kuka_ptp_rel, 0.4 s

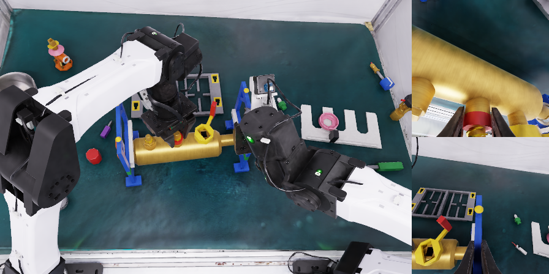R joints 50 72 47 -12 35 22, 304 -100 192, 86 12 -49, 13 -99 0, 9. L joints -35 121 103 -78 14 -72, 292 53 98, -20 -15 -97, 61 -79 -1, 28. Camera -14 21 724, 44 -5 -90, -2 -100 5

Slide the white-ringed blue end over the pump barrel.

R: PTP_REL {A1 0.21, A2 0.06, A3 0.07, A4 -0.08, A5 0.13, A6 0.13}
R: GRIP(0.0)
L: PTP_REL {A1 -0.14, A2 0.15, A3 0.30, A4 -0.12, A5 -0.35, A6 0.15}
L: GRIP(0.0)
